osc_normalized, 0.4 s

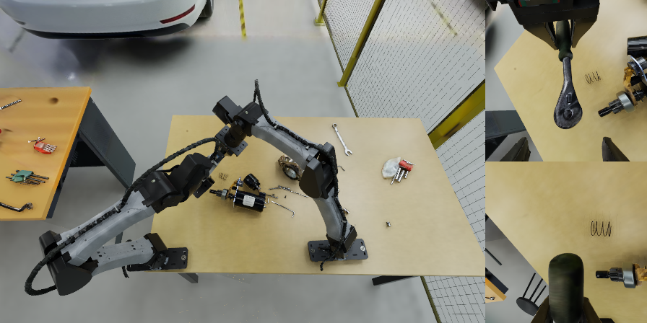R 329 75 178, 11 38 -92, -59 -72 -36, 23. L 218 141 235, 68 -20 -71, -63 -65 -42, 58. Camera -185 38 957, 52 -3 -86, -5 -100 1

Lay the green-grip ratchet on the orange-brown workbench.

[-0.006, -0.005, -0.004, 0.003, -0.002, 0.001, 1.00, 0.005, 0.009, -0.004, -0.004, -0.005, 0.013, -0.24]
